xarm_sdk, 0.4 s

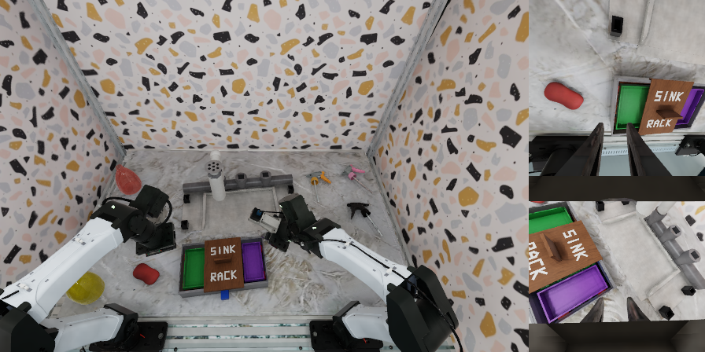R 264 -81 133, 38 55 -74, 90 -38 18, 33. L 210 209 145, 17 -15 -98, 21 -96 18, 29. Camera -128 -58 873, 64 -2 -77, -1 -100 1
right.set_servo_cartesian([264.0, -81.4, 133.1, 166.0, -40.2, 76.2])
right.set_gripper_position(301)
left.set_servo_cartesian([210.4, 209.5, 145.1, 169.6, -7.5, 13.5])
left.set_gripper_position(265)

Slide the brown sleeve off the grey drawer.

right.set_servo_cartesian([230.6, -30.3, 137.4, 174.1, -31.7, 86.9])
right.set_gripper_position(296)
left.set_servo_cartesian([185.4, 194.4, 139.5, 170.9, 0.6, 7.5])
left.set_gripper_position(256)
